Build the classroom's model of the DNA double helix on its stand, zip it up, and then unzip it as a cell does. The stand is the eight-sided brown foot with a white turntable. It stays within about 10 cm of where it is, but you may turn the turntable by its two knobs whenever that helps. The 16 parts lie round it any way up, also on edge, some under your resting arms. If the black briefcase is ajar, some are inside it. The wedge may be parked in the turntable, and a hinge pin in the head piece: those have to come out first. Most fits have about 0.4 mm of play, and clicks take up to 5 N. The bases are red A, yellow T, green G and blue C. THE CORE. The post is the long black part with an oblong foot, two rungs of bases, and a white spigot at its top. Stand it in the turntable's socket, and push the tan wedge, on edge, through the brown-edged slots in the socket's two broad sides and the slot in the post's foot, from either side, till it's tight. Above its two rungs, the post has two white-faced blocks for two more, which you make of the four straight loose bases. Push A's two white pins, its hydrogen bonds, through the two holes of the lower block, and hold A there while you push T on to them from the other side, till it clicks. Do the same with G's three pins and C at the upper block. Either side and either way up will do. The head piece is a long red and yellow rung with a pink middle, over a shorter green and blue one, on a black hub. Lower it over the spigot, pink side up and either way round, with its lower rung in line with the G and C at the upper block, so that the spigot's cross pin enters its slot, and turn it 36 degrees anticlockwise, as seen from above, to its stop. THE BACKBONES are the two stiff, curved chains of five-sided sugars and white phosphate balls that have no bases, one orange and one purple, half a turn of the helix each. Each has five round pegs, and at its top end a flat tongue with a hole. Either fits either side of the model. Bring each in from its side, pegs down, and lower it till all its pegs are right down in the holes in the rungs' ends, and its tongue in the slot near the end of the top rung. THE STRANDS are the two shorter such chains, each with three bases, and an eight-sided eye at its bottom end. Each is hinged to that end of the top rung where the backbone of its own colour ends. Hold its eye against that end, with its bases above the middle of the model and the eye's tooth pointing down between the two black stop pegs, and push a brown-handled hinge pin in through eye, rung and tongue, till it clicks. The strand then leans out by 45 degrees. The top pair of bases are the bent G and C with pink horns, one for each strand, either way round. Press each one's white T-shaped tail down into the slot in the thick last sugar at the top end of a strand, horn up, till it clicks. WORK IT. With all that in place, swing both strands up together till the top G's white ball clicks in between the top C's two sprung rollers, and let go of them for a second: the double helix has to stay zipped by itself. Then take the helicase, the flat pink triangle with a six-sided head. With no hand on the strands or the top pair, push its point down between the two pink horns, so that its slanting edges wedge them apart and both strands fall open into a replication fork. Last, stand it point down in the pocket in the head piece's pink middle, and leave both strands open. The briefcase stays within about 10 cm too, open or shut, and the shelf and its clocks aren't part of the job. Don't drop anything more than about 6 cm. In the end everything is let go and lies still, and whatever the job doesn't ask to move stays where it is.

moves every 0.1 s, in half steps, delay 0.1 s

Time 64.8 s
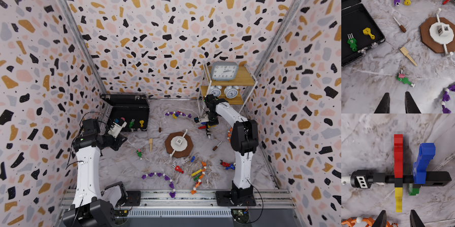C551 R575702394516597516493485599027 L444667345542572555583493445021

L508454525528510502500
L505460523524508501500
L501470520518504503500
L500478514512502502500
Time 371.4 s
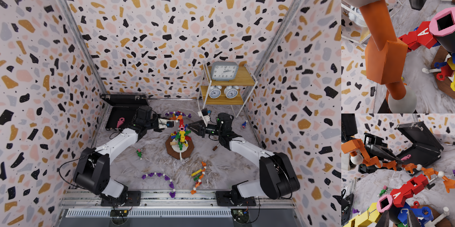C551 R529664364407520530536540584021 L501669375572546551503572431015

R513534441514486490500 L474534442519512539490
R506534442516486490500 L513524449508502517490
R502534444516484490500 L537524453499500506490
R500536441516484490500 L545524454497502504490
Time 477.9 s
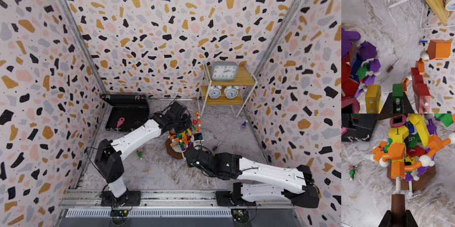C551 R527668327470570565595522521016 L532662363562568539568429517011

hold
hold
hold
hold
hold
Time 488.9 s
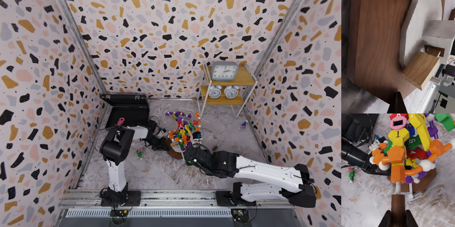C551 R526668329471570565596522519016 L502715350574565482563424486000

R492486527505508505500 L485528490496500514500
R492484529505508505500 L485528490496500514500
R491484533505510505500 L485528490496500514500
R494484525505508505500 L485528490496500514500
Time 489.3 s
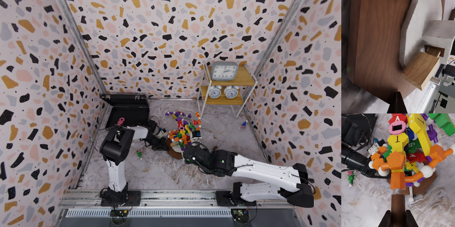C551 R525668331472569567596522517016 L502715350574565482563424486000

R497482524505508505500 L485528492496500514500
R499482520505506505500 L485528492496500514500
R499482518505506505500 L485528492496500514500
R499484518505506505500 L485528492496500514500
R497484518505506505500 L485528492496500514500
R497484518505506505500 L485528492496500514500
R499484518505506505500 L485528492496500514500
R499484518505506505500 L485528490496500514500
R499484518505506505500 L485528492496500514500
R499484518505506505500 L485528490496500514500
R497484518505506505500 L485528490496500514500
R497484518505506505500 L485528492496500514500
R499484518505506505500 L485528490496500514500
R499484518505506505500 L485528492496500514500
R497484518505506505500 L485528492496500514500
R499492508502504502500 L485528490496500514500
R500500500500500500500 L485528490496500514500
L485528492496500514500
L485528490496500514500
R500498500500500500516 L485528490496500514500
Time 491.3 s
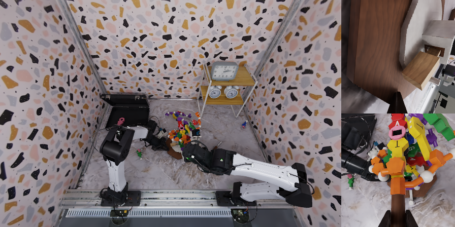C551 R525667333473569568596522516016 L502715350574565482563424486000

R500498500500500500516 L485528490496500514500
R499506494496498499510 L485528492496500514500
R497516481490492497500 L485528492496500514500
R497518479488492496500 L485528490496500514500
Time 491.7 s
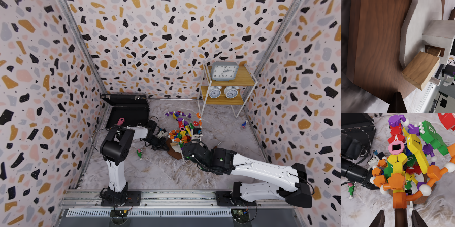C551 R525665335474564572596523513031 L502715350574565482563424486000

R497518481488492496500 L485528490496500514500
R502506474490490501500 L495512495497500504500
R507492467495488505500 L506494499501502496500
R509480465499488510500 L500488500503500496500
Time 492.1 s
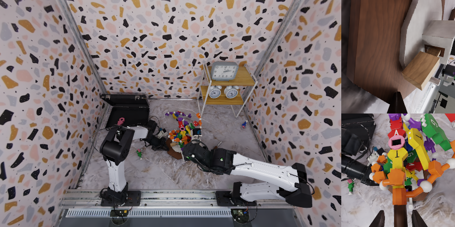C551 R525666334473566570596523515031 L502715350574565482563424486000

R511478463500488512500 L492480501506498499500
R513488467501490508500 L479464507510494497500
R511498469499490506500 L470452514517490496500
R508502473499490504500 L471442522521488495500
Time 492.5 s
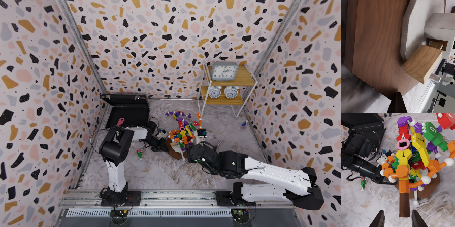C551 R527659329464562570593531520031 L500715347573565481564424487000

R507508481498494502500 L475436535523488491500
R504512486 L485430546528490486500
R501516490 L493428551531492484500
R501518492 L495430548531492484500
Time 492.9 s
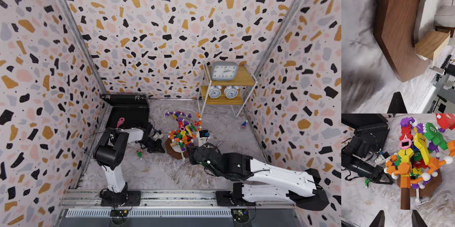C551 R527658327461561569592533522031 L494714346571568485568427491000

R501518492 L497432546531494484500
R501518492 L497432546531494484500
R499514494 L499432548531494482500
R499506496 L499434546529494482500
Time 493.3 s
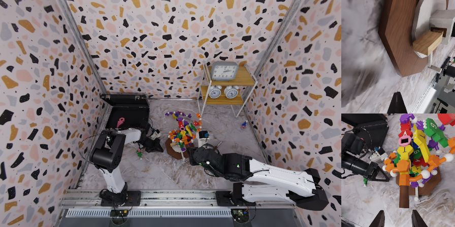C551 R528659327461562568592532523031 L492712347572569488568427491000

L504438545529496484500
L508440546529498484500
L510442544527498484500
L510442544527498484500
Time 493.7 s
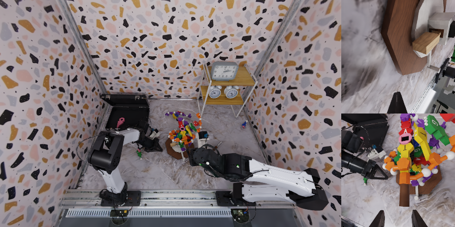C551 R527660326461562568592532523031 L491711347572569490568427491000

L510442544527498484500
L510442544527498484500
L510446540524500485500
L512458532518500486500
L511474522512502490500
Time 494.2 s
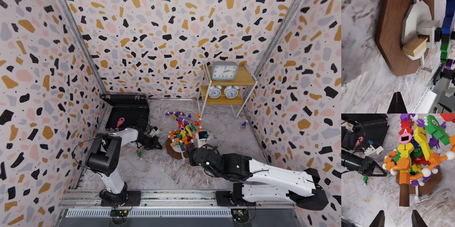C551 R527660326461562568592532523031 L491705351575566497565426486000

L506488511507502495500
L503494505
hold
hold
